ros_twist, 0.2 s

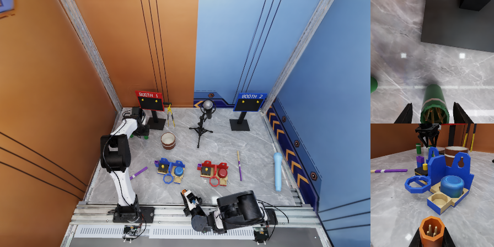R 94 53 41, 81 57 -17, 57 -82 -1, 21. L 464 325 61, 35 0 -94, 0 -100 0, 47. Camera -122 41 892, 63 1 -78, 1 -100 -1

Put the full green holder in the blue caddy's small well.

right_twist: {linear: {x: 0.000, y: 0.000, z: 0.000}, angular: {x: 0.00, y: 0.00, z: 0.00}}
right_gripper: {position: 0.015}
left_twist: {linear: {x: -0.002, y: 0.000, z: 0.001}, angular: {x: 0.00, y: 0.00, z: 0.00}}
left_gripper: {position: 0.046}
